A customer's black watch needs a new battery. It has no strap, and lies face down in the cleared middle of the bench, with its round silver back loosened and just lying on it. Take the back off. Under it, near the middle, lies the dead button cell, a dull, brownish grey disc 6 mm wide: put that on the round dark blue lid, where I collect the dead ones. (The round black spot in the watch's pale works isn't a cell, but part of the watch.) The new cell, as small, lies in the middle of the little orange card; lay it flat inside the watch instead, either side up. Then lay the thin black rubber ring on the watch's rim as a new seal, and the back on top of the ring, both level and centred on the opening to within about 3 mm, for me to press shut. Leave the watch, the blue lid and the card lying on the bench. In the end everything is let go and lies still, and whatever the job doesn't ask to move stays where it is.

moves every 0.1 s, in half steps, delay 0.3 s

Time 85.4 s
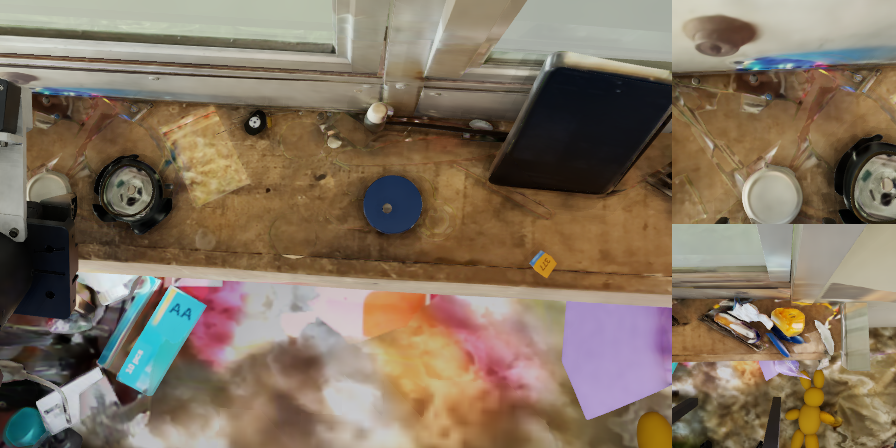C583 R598604255503589546600501493093 L453674275506585552600498490042

L499498507
L501498506
L501498506
L499494507
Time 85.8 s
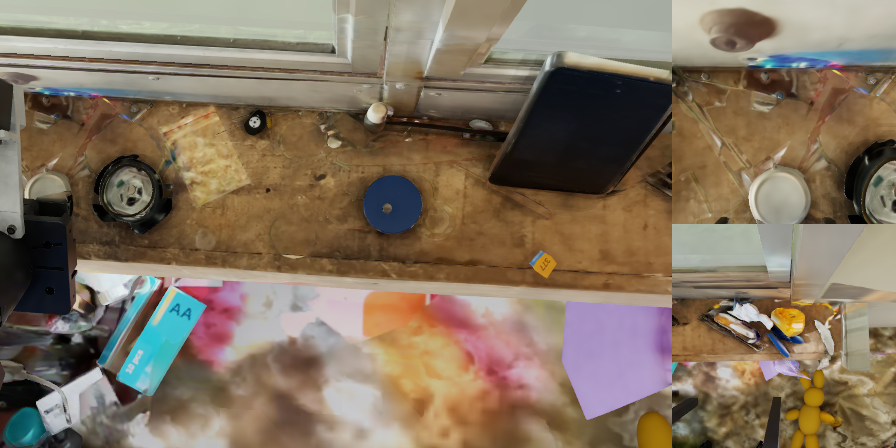C583 R598604255503589546600501493093 L452675275505585552600499493042

L499494507
L498494505
hold
hold
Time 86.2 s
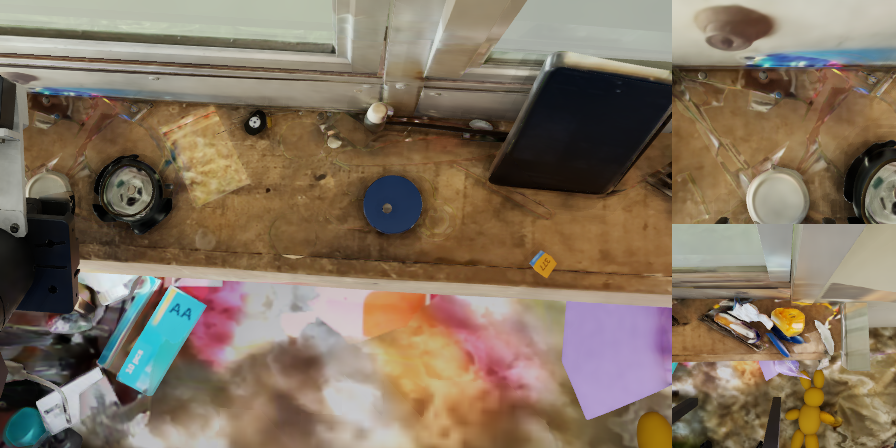C583 R598604255503589546600501493093 L452675276504585552600499494042

hold
L499506507503502501500
L498510514505502502500
L500516513
L500518509
L502516504
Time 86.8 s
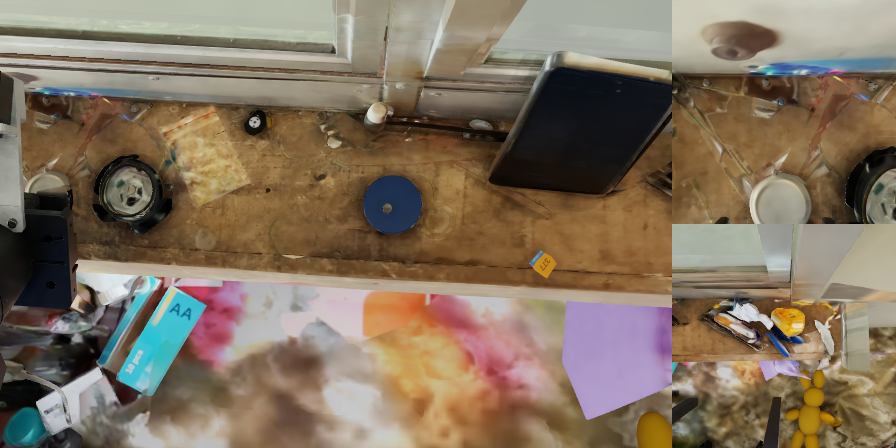C583 R598604255503589546600501493093 L452675277504585552600499494042

L503520496500500500500
L507524490
L507528486495500498500
L507528481495500498500
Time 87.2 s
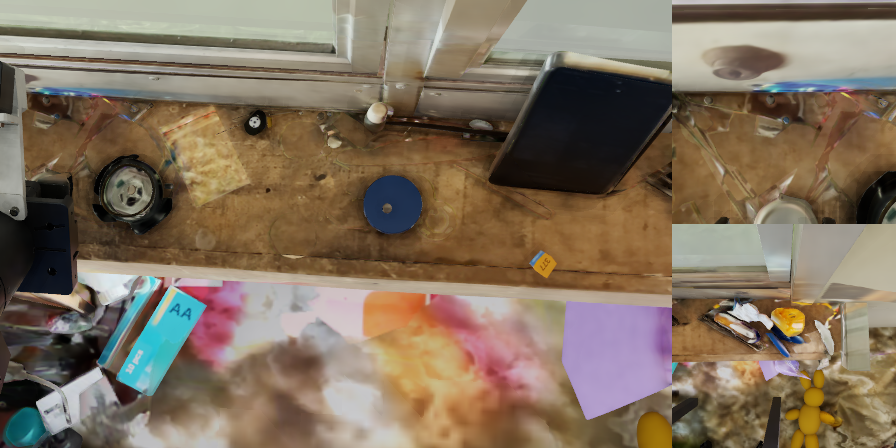C583 R598604255503589546600501493093 L451676279504584554600500493042

L505522482
L506516484
L503512488
L503512488
